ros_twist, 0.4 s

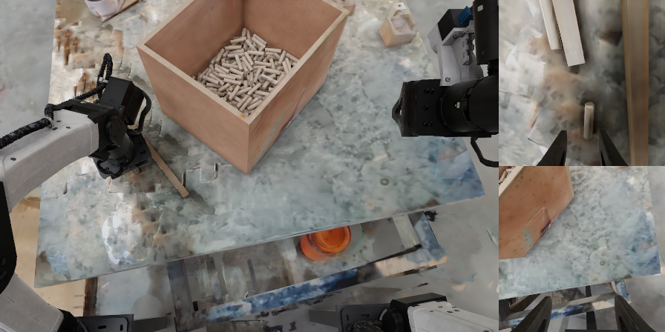R 292 -271 314, 46 1 -89, 0 -100 -2, 60. L 343 222 30, 13 10 -99, 46 -89 -3, 30. Camera 45 -10 741, 37 -4 -93, -4 -100 2

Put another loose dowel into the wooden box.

right_twist: {linear: {x: 0.000, y: 0.000, z: 0.000}, angular: {x: 0.00, y: 0.00, z: 0.00}}
right_gripper: {position: 0.060}
left_twist: {linear: {x: -0.002, y: 0.000, z: -0.022}, angular: {x: 0.01, y: 0.00, z: 0.01}}
left_gripper: {position: 0.030}
